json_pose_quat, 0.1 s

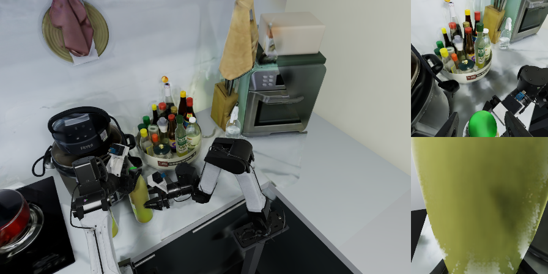R 249 118 116, 17 98 -10, 98 -17 0, 55. L 249 126 291, 61 -69 -39, -75 -66 0, 53. Camera -370 167 973, 65 -32 -68, -44 -90 0
{"right": {"position": [0.249, 0.118, 0.116], "rotation": [0.430, -0.567, -0.477, -0.515], "gripper": 0.055}, "left": {"position": [0.249, 0.126, 0.291], "rotation": [0.227, 0.761, -0.342, 0.502], "gripper": 0.053}}

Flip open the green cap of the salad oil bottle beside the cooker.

{"right": {"position": [0.250, 0.118, 0.113], "rotation": [0.429, -0.573, -0.476, -0.510], "gripper": 0.014}, "left": {"position": [0.252, 0.127, 0.286], "rotation": [0.227, 0.763, -0.337, 0.503], "gripper": 0.051}}
